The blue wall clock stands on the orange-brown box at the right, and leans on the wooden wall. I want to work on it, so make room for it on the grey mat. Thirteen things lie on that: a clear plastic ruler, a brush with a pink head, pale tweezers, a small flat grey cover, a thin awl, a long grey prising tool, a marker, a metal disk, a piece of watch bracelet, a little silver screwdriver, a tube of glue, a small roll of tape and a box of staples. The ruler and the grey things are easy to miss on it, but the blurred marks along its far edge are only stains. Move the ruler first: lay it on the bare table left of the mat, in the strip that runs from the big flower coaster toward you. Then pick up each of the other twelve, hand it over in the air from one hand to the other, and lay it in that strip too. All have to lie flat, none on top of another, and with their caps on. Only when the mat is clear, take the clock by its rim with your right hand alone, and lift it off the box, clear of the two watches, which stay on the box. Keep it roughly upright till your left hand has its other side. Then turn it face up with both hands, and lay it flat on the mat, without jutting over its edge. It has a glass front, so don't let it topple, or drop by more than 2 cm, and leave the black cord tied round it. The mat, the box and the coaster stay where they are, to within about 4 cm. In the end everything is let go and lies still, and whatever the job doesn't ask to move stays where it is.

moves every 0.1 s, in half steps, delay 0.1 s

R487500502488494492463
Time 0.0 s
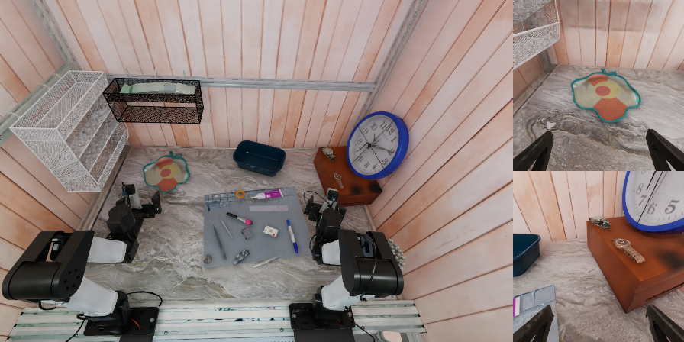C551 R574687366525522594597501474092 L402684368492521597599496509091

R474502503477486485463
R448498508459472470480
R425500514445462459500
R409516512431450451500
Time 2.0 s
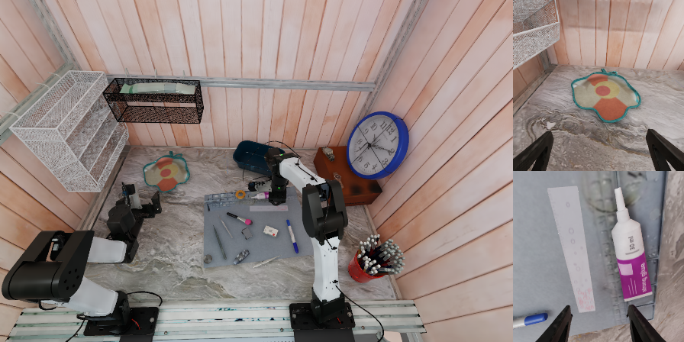C551 R529704375501600505502495600055 L402684368492521597599496509091

R497502468484490499500
R495500474485494500500
R494500477487496501500
R495502482489496501500
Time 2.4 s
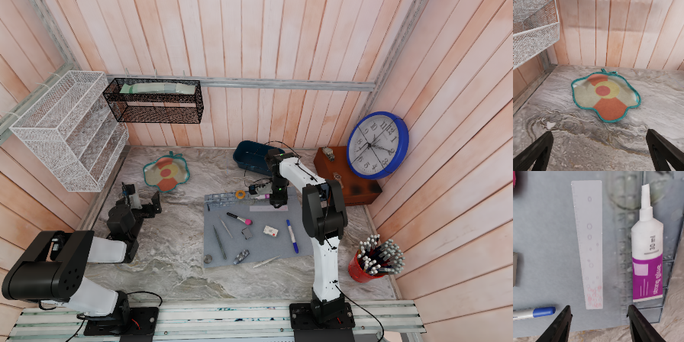C551 R529703372501600501499499600055 L402684368492521597599496509091

R496506484492498500500
R499508489494498500500
R499504496
hold
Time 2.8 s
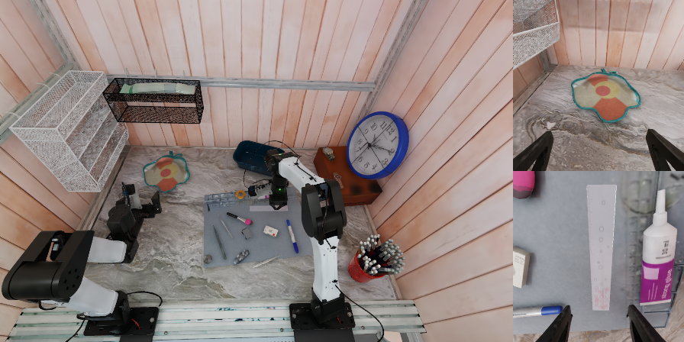C551 R528704370501600497498503600055 L402684368492521597599496509091

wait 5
R495510505
R490520507
R488532507
R489536509
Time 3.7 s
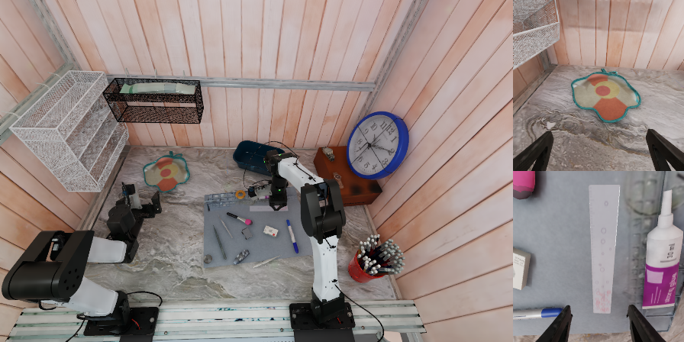C551 R527706371501600497497503600055 L402684368492521597599496509091

R492532506
R497532503
R499530498
R499530498
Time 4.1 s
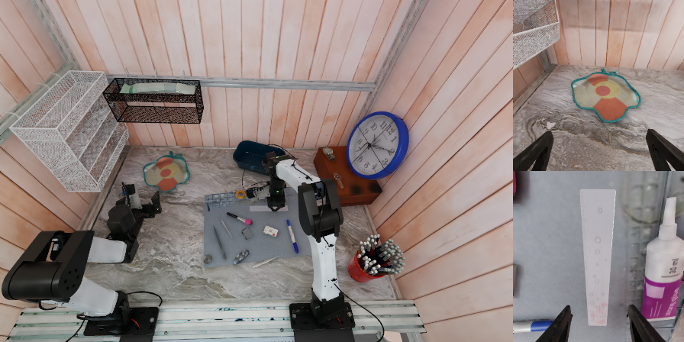C551 R527709372501600498497502600055 L402684368492521597599496509091

R499528496
R499526496
R499526496
R499526496
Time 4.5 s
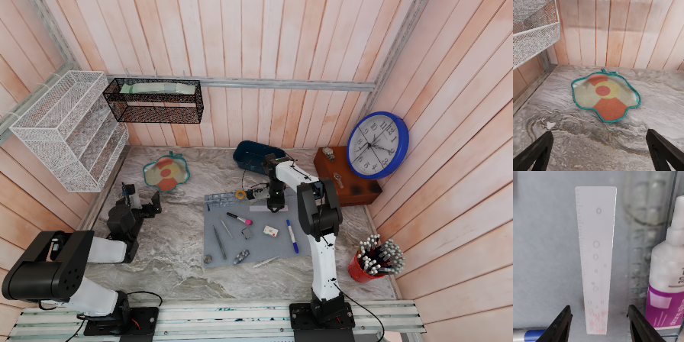C551 R527711372501600498497502600055 L402684368492521597599496509091

R500526494
R500526494
R500522494
R500518494
